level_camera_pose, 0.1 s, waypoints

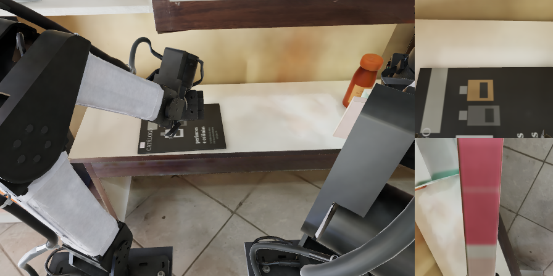R 310 329 377, 18 91 38, -31 42 -85, 11. L -82 451 542, -6 62 78, 100 2 7, 85. Camera 550, -1 72 69, 100 1 0
R577582344518591538469542415011 L479613385494562578600502507085

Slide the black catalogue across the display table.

R576584345513592538468540414000 L480611387494561579600500507084
